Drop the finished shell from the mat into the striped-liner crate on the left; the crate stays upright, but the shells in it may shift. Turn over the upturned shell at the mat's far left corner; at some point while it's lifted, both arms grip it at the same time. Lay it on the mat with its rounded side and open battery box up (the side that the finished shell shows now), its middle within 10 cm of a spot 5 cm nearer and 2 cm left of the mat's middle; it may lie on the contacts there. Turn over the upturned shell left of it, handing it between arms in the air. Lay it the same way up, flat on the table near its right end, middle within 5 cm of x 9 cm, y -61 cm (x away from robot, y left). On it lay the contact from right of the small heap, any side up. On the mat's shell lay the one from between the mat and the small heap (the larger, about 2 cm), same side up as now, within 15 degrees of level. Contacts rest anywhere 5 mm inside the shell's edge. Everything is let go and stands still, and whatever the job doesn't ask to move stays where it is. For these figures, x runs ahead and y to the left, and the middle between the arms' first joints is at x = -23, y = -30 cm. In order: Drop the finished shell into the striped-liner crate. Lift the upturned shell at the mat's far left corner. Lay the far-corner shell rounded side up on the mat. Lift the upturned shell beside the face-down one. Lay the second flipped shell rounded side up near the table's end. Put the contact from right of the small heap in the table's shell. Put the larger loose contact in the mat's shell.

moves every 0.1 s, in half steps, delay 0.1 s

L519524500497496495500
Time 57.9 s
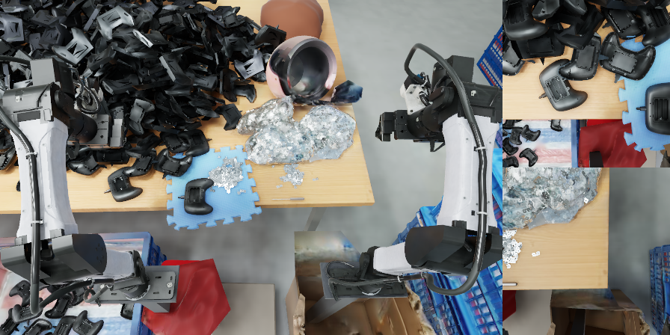C557 R589645373498589546600502502092 L412645367498589545600501503092

L538546497493490493500
L549558495491486489500
L551554491495480489500
L550554489497476488500
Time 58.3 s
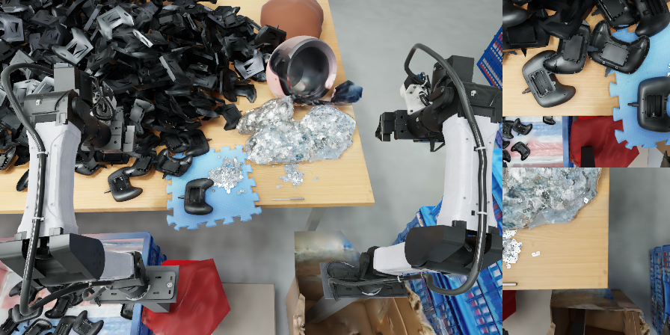C557 R589645373498589546600502502092 L418653367501592540600497504092

L549552487495476489500
L548554490494476487500
L549556492494474487500
L548556490494474487500
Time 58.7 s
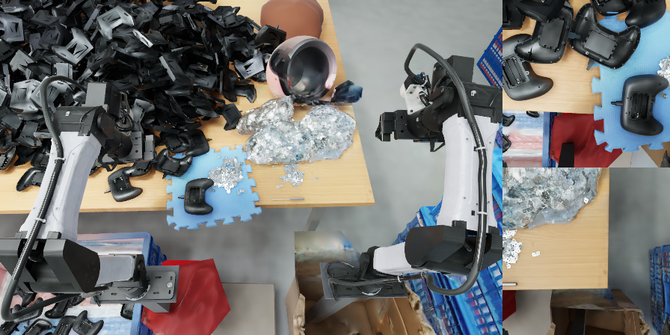C557 R589645373498589546600502502092 L427664366503593536599493511092

L548556490494474487500
L549556492494474487500
L548554490494476487500
L548556490492476488500
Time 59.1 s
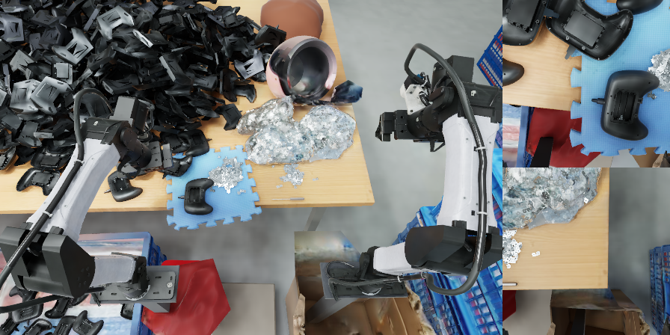C557 R589645373498589546600502502092 L436674365505594532597488520092

L549560492491476487500
L548560493490476488500
L549566492488476489500
L551566491488476489500
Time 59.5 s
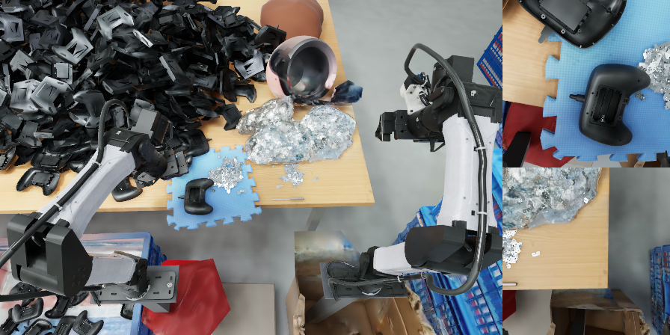C557 R589645373498589546600502502092 L444684364509595530594483528092

L548562490488476489500
L532544491492480491500
L528536491492484491500
L527532494495486492500
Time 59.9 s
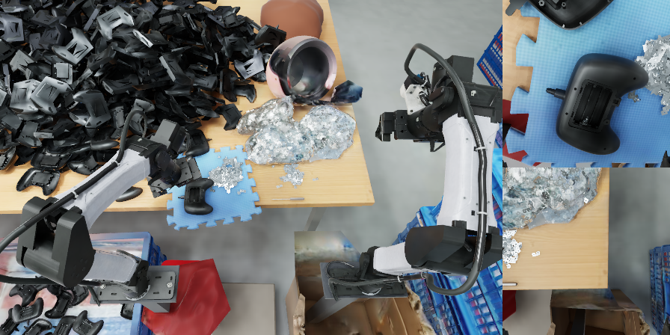C557 R589645373498589546600502502092 L451693364510596526591480537092

L529534493493488493500
L525530491493490493500
L523524492493490493500
L521520491494492494500
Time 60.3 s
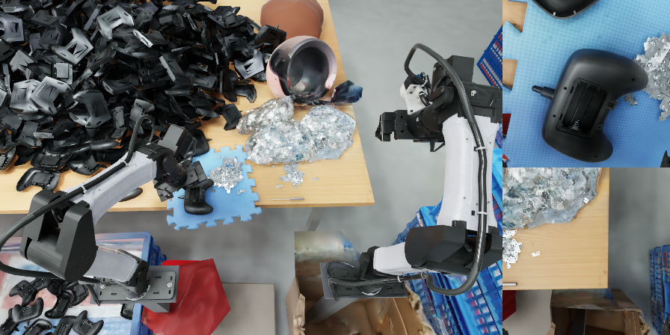C557 R589645373498589546600502502092 L454697364511596525588479542092

L519520492494494494500
L519520492494494494500
L519520492494494494500
L516518492495496496500
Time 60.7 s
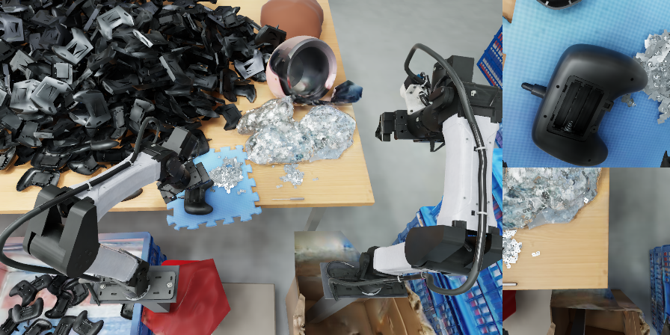C557 R589645373498589546600502502092 L457700364512596524587478544092

L512512492495496496500
L509508492
L507506493
L508506495
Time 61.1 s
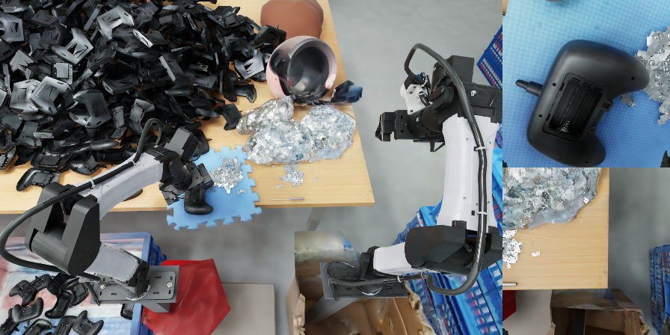C557 R589645373498589546600502502092 L457701363512596524586478546092

L507506493
L507504496
L505502497
hold
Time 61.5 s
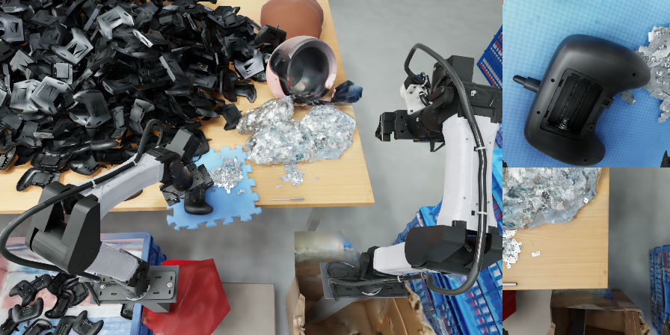C557 R589645373498589546600502502092 L458701363513597522586477546092

hold
hold
hold
L501524494492502503500
L502542489483502504500
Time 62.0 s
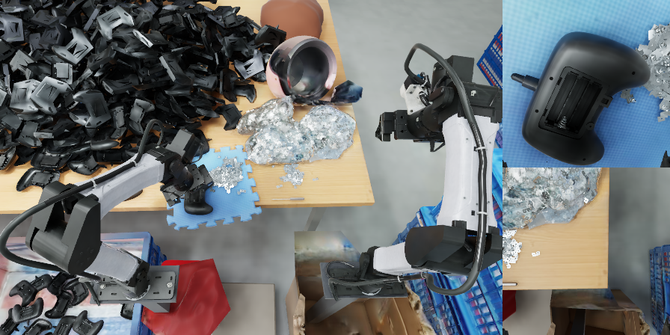C557 R589645373498589546600502502092 L459702363514597522586477547092

L500546486480502506500
L499540487482502505500
L498530489486502504500
L496526491489502505500
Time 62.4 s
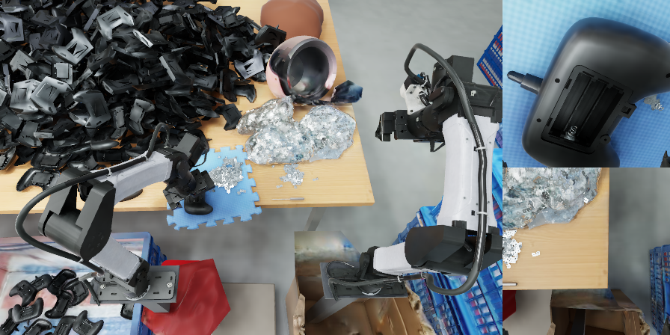C557 R589645373498589546600502502092 L459709361511599512586485548092

L495522492491502504500
L496516493493502504500
L496516493493502504500
L496516493493502504500
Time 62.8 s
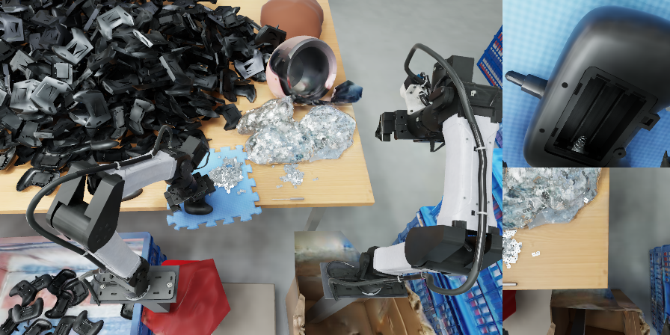C557 R589645373498589546600502502092 L458713360509599507587489549092

L496516493493502504500
L496516493493502504500
L497510495495502503500
L496506498
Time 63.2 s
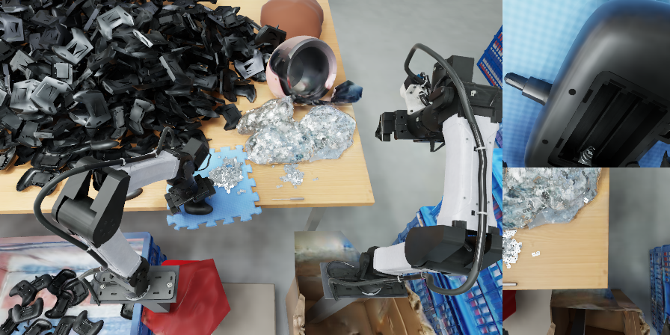C557 R589645373498589546600502502092 L458715359507600503587493549092

hold
hold
hold
L497500499498502501460
L497500499498502501460
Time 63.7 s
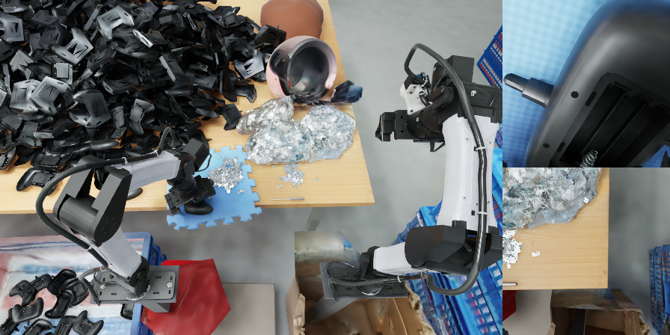C557 R589645373498589546600502502092 L458716358506600502587493549081

L498498501500502500460
L499498503500500500460
L499498503500500500460
L499498503500500500460
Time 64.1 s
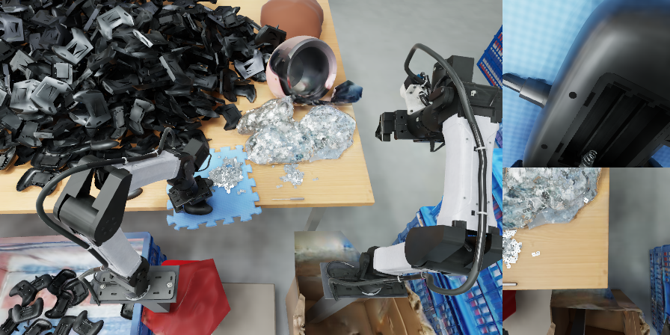C557 R589645373498589546600502502092 L458716358506600502587493549070

L499462503515500493490
L501428502531500485490
L487406501538504482490
L472404501538508482490
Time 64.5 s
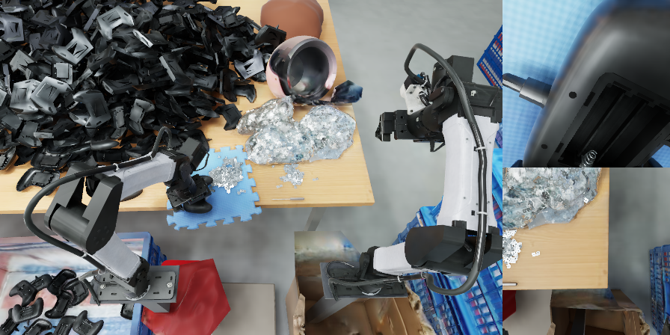C557 R589645373498589546600502502092 L458710358510599510587486547070

L444442498520518494490
L422476493507524503490
L415494493501532509490
L446496494502530506490
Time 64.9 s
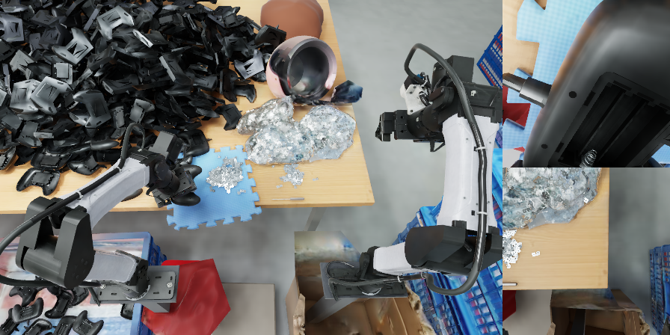C557 R589645373498589546600502502092 L448701359514597519589479541069

L447492496504532507490
L436490496504534507490
L418490498503534508490
L442488502506530506490
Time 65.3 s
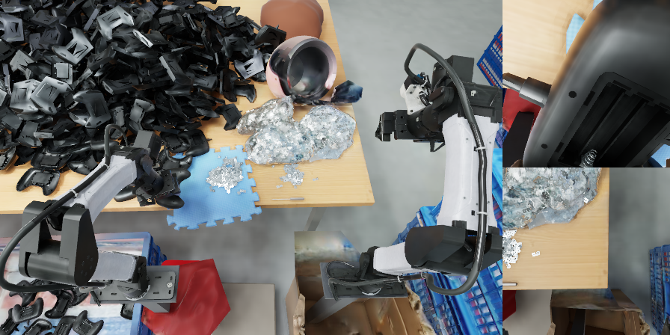C557 R589645373498589546600502502092 L437702357512598514594484530069

L444484505506534506490
L434484509506536506490
L418482513505536508490
L442484514507532507490
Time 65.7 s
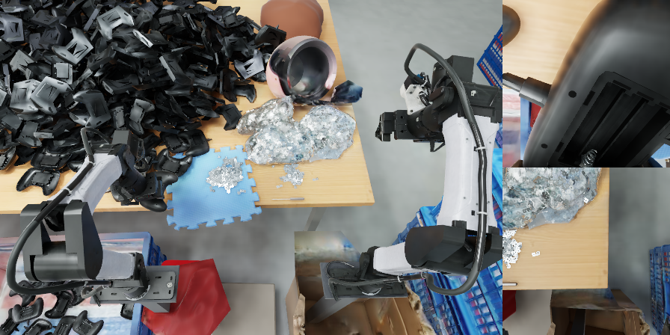C557 R589645373498589546600502502092 L426702356511599510598487518069

L442486509505534508490
L429488505505534511490
L412490504503536512490
L408492498504540514490
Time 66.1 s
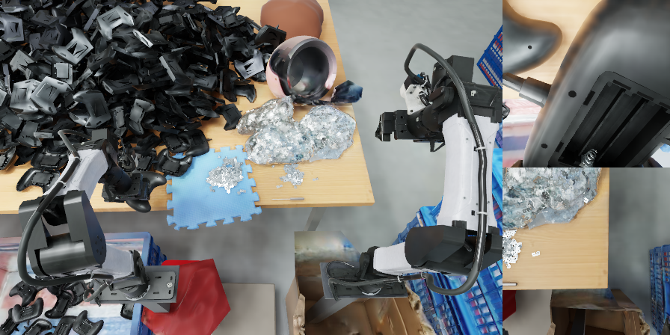C557 R589645373498589546600502502092 L415701356510599508599490504069

L406494492504542517490
L410494487502542518490
L413498483503538515490
L411500477500532512490
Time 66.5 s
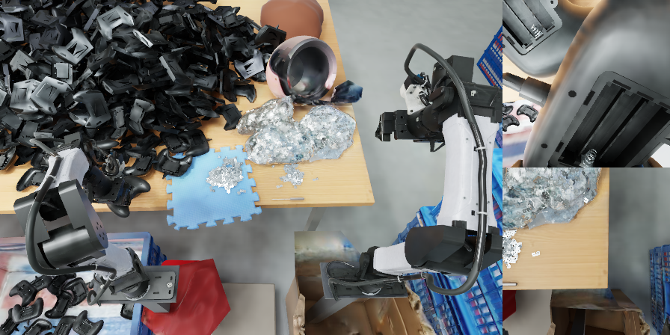C557 R589645373498589546600502502092 L401702353506600506599495487069

L413502473499526510490
L417504471501522509490
L419506467501518509490
L419508464503516508490
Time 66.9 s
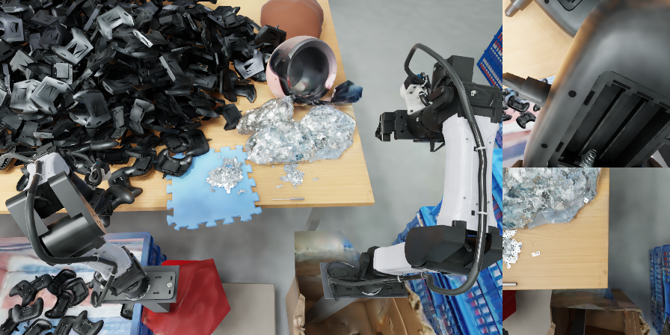C557 R589645373498589546600502502092 L389705346505600503597495478069

L421512459503516508490
L423514455502516506490
L427516450500516507490
L449508466499514506490
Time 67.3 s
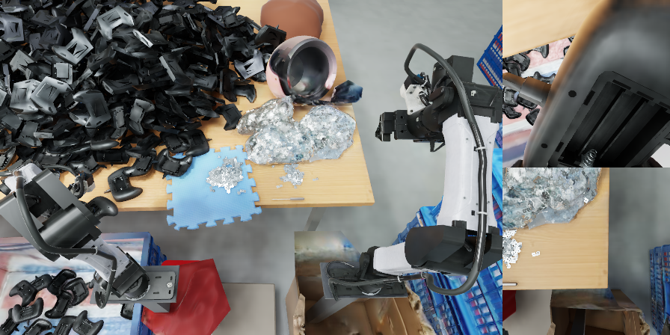C557 R589645373498589546600502502092 L378708339505600503597496474069

L448508464500514507490
L442512459500512507490
L430518448500510507490
L446510461499510506490
